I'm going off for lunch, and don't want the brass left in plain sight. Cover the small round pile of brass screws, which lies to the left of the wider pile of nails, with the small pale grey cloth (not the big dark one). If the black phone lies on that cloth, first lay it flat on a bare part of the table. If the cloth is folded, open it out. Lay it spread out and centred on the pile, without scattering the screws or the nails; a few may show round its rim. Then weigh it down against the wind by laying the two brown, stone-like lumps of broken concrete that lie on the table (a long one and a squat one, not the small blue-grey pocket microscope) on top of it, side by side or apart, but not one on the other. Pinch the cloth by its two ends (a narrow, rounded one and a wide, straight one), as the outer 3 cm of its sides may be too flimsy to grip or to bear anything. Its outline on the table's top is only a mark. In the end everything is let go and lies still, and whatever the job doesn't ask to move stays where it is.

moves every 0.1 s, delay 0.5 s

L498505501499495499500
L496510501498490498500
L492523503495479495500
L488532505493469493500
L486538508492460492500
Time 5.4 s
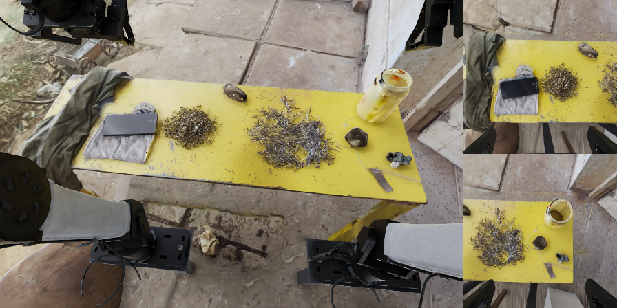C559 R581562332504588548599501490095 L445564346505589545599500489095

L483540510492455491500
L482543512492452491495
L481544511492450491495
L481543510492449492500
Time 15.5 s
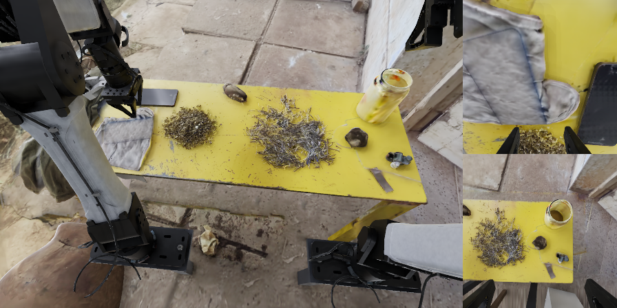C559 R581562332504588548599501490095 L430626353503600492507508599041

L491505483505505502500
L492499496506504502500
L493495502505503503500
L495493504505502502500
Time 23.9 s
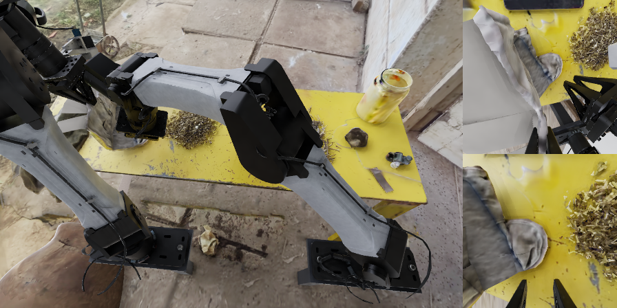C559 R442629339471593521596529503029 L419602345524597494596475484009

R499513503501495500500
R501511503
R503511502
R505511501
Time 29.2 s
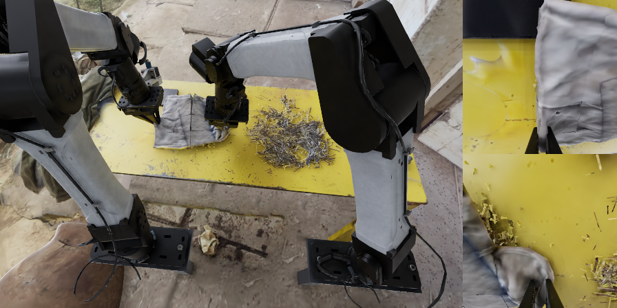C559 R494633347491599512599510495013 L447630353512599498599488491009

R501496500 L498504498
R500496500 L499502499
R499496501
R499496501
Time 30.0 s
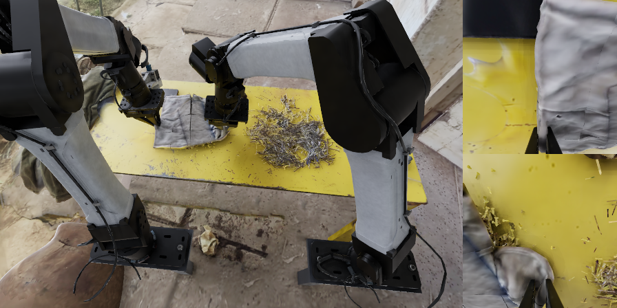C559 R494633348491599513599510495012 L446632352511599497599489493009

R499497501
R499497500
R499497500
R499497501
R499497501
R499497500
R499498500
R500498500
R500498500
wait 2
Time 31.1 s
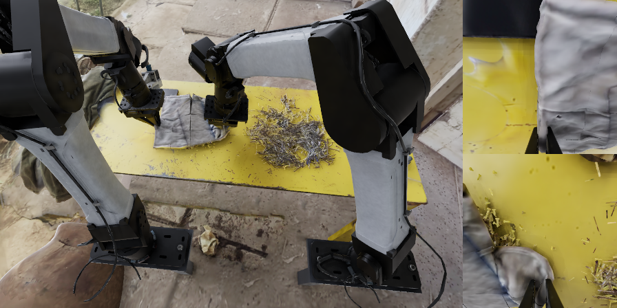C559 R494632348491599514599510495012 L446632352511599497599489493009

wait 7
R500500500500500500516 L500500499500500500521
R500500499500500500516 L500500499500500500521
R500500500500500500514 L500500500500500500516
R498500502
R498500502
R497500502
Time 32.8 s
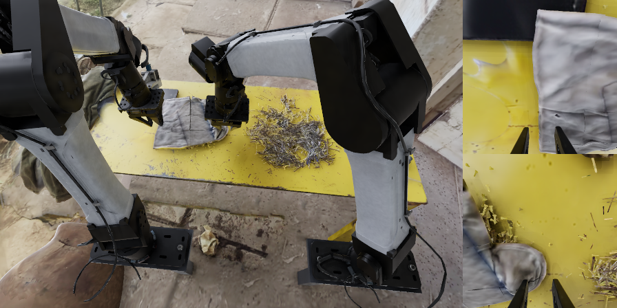C559 R494632347492599513599509495027 L446632353510600498599490493028

R528454496498491495511 L483468520503501506508
R546457490496485492511 L474476527502501509500
R570474487494478488518 L468496531501501509500
R584488486494473485512 L467516532498500507500
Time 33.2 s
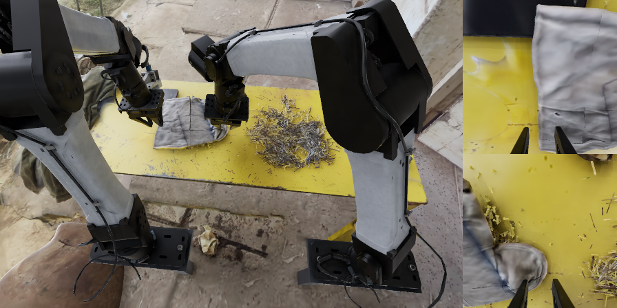C559 R494630348491599514599510495027 L446632352510599496599490493033

R592502483494468483518 L475528524498501504500
R592508482495465482513 L482529523
R589508485496463483518 L490520521503502502500
R587506488497462484512 L494513522504501502500
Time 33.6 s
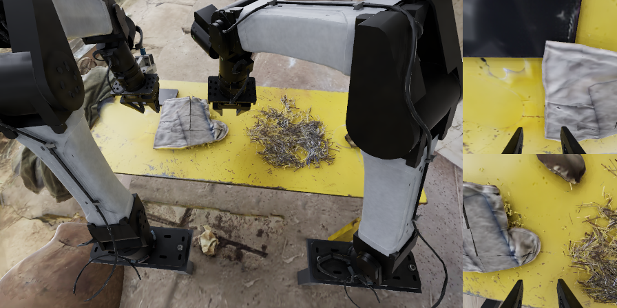C559 R502613347492599514600507506043 L441624361504600501600496493040

R585506490497466487506 L496506525504501501500
R584508491497470489500 L497501527504501501500
R579511494498477492500 L499500527503500501500
R575514495498483495500 L501500525
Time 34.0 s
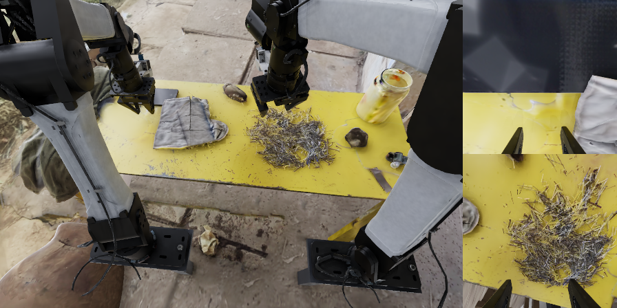C559 R531612343504599510594493533065 L435635365502600495600498493040

R561522497499488497500 L501500523
R549529499499490499500 L503500523
R531529501499492500500 L503500519
R519526504500493501500 L503500514
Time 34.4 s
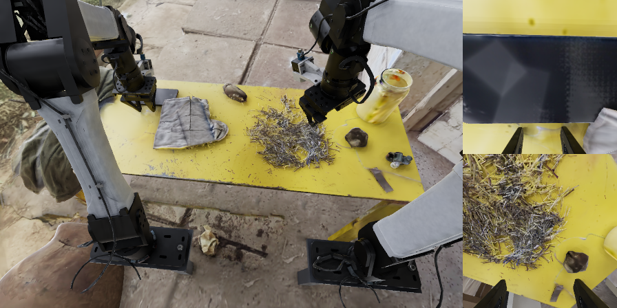C559 R560613339512599510582484554071 L434637372501600498600499493040

R509520504499495501500 L503500509
R503517502498497502500 L503500506
R501514500497498502500 L503500506
R500513498497499502500 L502500506
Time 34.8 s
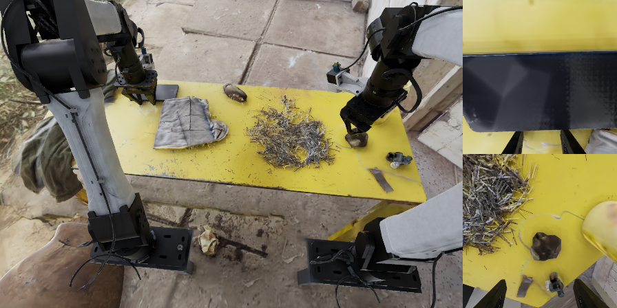C559 R578618337515598510578482560071 L434637378500600498600500492040

R500513497497500502500 L502500506
R500514497497500503500 L502500506
R500512496497500503500 L502500505
R499508498 L502500503
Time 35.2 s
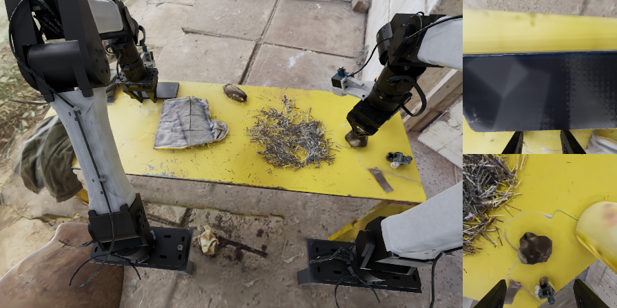C559 R580619339516598513575480562071 L434637379500600498600500492040

R499503499 L501500502
hold
hold
hold
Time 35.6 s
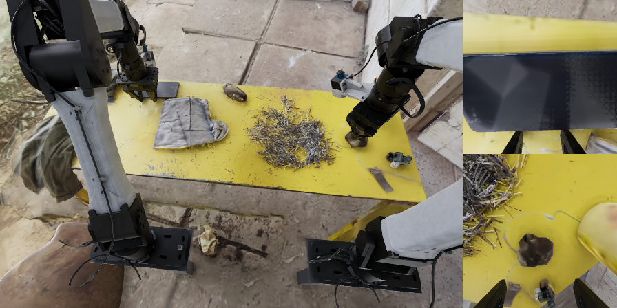C559 R581622338515598511575482563071 L434637380500600497600500493040

hold
hold
L500494500
L500488499
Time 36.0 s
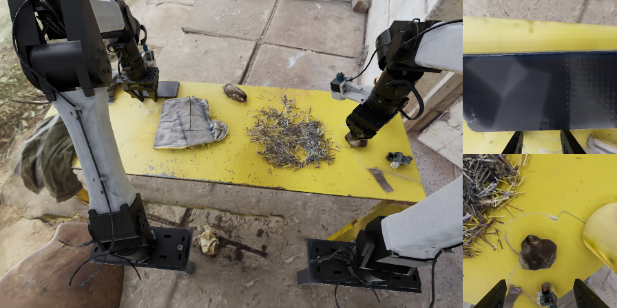C559 R580623338513599511575483563071 L434637380500600497600500493040

L503473498
L506459497500498500500
L519448496500492500500
L532442494500486500500
L549449492499477499511
L561457492499470499511
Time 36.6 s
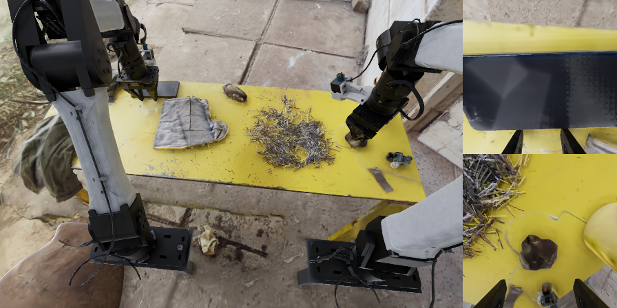C559 R580623338513599511576483563071 L434635381500600498600500493040

L568470492499464499511
L571479492499459500506
L571487493498456500510
L569493496497454500507
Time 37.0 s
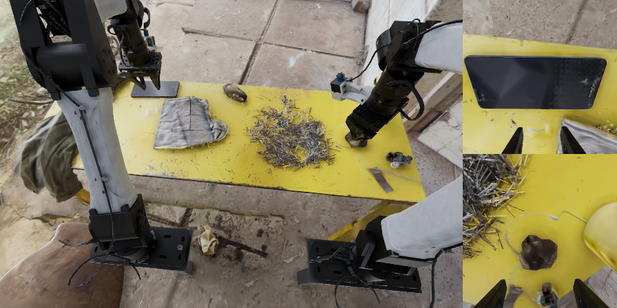C559 R580623338513599511576483563071 L443624384499600499600501502045

L563502496496456500505
L558507494495458501500
L546513492495467502500
L536518493495476502500
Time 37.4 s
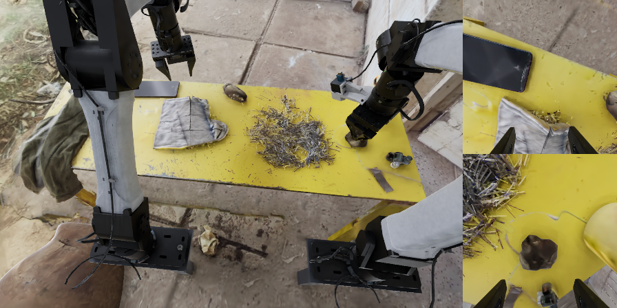C559 R580623338513599511576483563071 L469616384500600502595499532060

L519518492495484502500
L509515494496490502500
L500507495498493502500
L496500497499496502500
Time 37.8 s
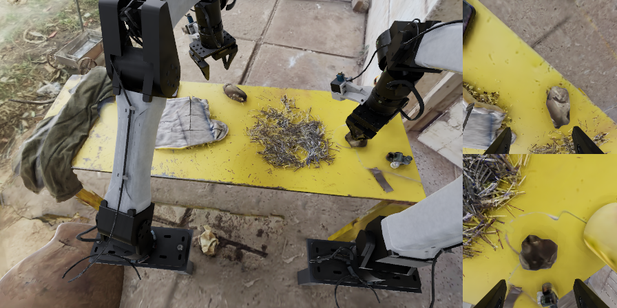C559 R580623338513599511576483563071 L493619386502600502578497563064

L494499498499497502500
L493499497499498502500
L493499497
L493499497
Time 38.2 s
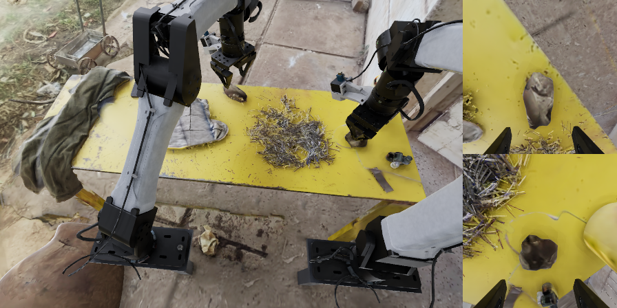C559 R580623338513599511576483563071 L500625384502600499570500571064

L494499497
L495498497
L496497497
L496497498
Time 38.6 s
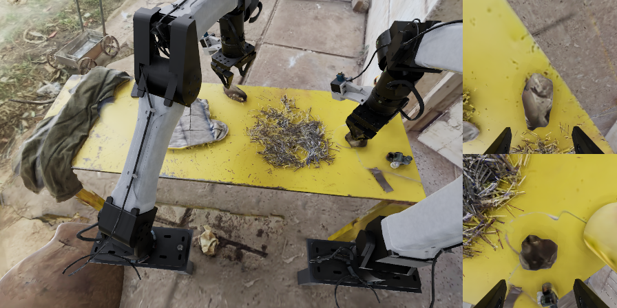C559 R580623338513599511576483563071 L500625385502600499569499572064

L497496499
L498495499
L499495500
L500495500
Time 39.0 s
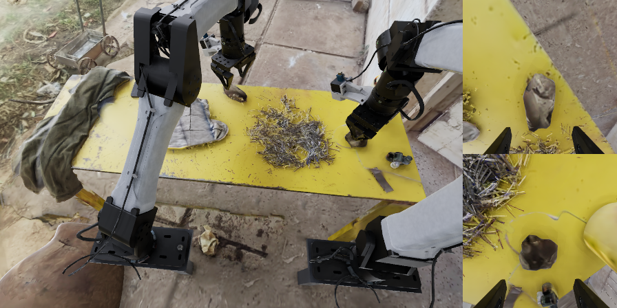C559 R580623338513599511576483563071 L500625384501600498569501573064

L500494501
L501494501
L501495501
L501496501
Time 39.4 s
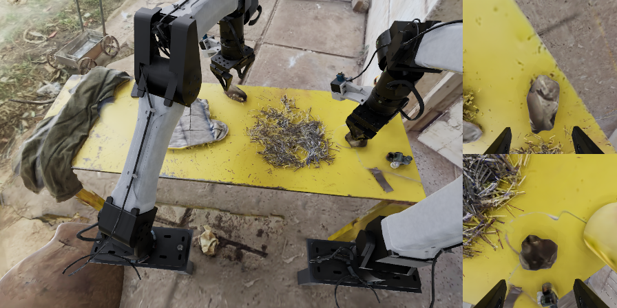C559 R580623338513599511576483563071 L499626384500600497569502573064

L501498501
hold
hold
hold
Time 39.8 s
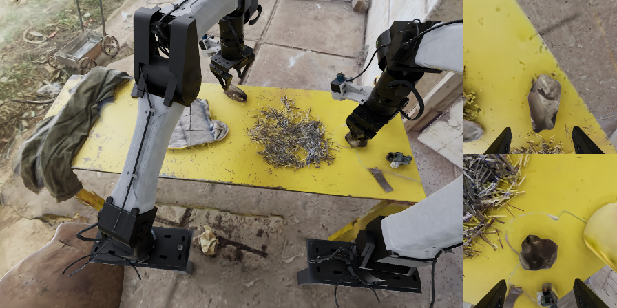C559 R580623338513599511576483563071 L499625383500600497569502573064

R500504501 L501504501
R500509501500501500500 L501509501
R500519502500502500500 L503519500500501500500
R501527504500503500500 L504528500
R501530506500504500500 L504531502501502500500
R502528507500504500500 L505528504
R502519508502503499500 L506519506503502499500
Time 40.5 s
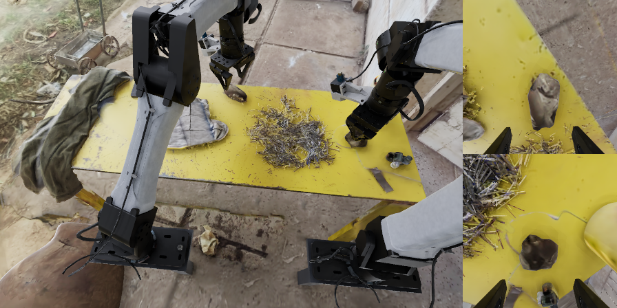C559 R580624338513599510576483563071 L499625383500600498569502573064

R502513508502502499500 L506513506503502499500
R502508506 L505509504502502499500
R501506505 L504508501
R500506502 L503507500
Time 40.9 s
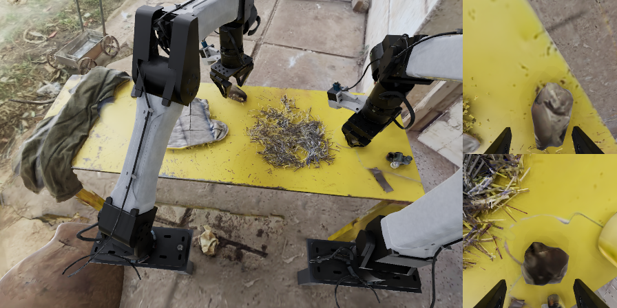C559 R580631337513599508577485562071 L498633382499600495569505573064

R500506501 L503506499
R500506501499501500467 L502506499500501500460
R500506500499501500467 L502506499500501500460
R500504500499501500482 L502505499500501500476
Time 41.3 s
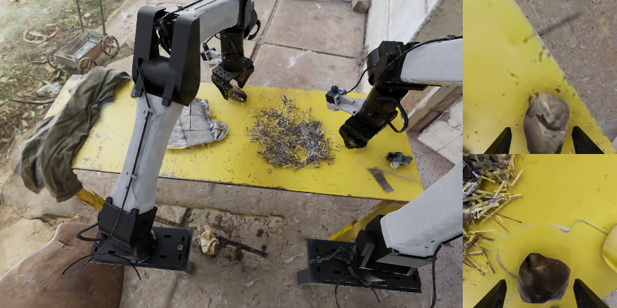C559 R581633339513599511577483562071 L499635384500600498569502573064

R499504500499501500487 L502505499500501500480
R500504500499501500487 L502505499500501500480
R500504500499501500487 L502505499499501500480
R499497500 L501497499
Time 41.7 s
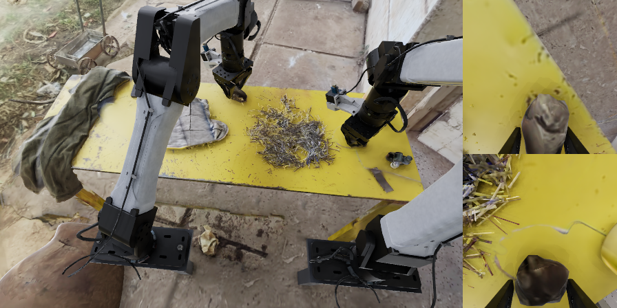C559 R581633339514598511577482561052 L499635384500600498569501573041

R499489500 L501489498
R498472499 L500473498
R497456501 L498457498
R497451503 L495457498
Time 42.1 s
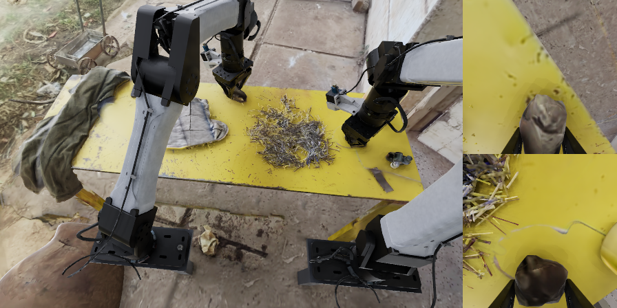C559 R581633339514598511577482561052 L499635384500600499569501572041

R497453502 L493466494
R497468498 L491486490495499502490
R497480496 L491498490494499503490
R497486498 L492505493494499502490
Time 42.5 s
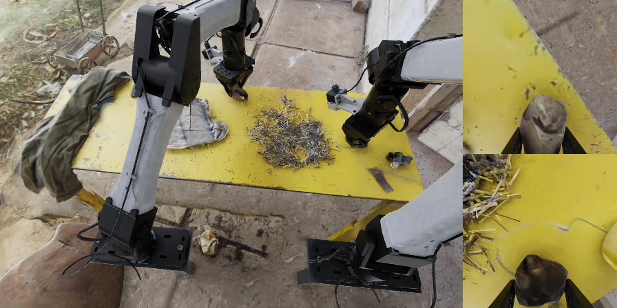C559 R581630339513599508578484560052 L501629384501600500570499571041

R497486501 L493504496496499502490
R498486504503499499490 L494504498497499501490
R498486505503499499490 L495503500
R499487505504499499490 L496503500
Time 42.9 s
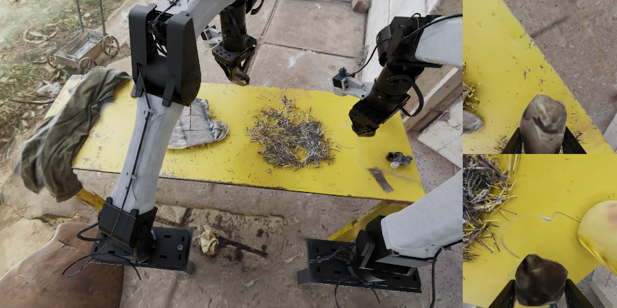C559 R581622339513599509579484559052 L501619384502600502570498571041

R499491503503499500490 L498502500
R500496501 L498501500
L498499501
L499499501
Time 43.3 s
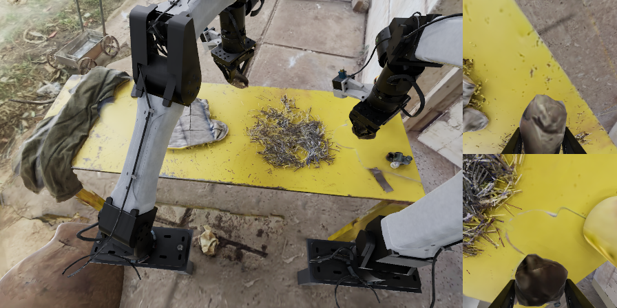C559 R580621338514599508579485560052 L500620383500600499570500571041

L499499501
hold
hold
hold
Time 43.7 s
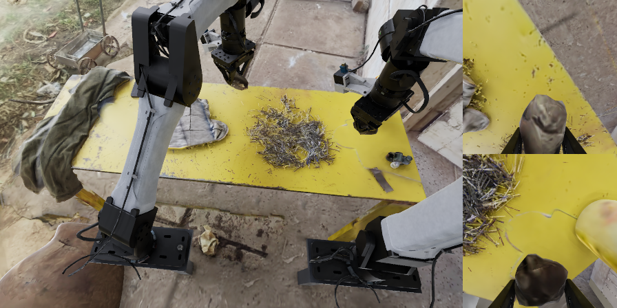C559 R580618339514598511578482560052 L500621382500600498570502571041

hold
hold
R496501501 L492499494500506499490
R492501501500499500490 L483498488501511498490
R484500502500497501490 L464495475502523496490
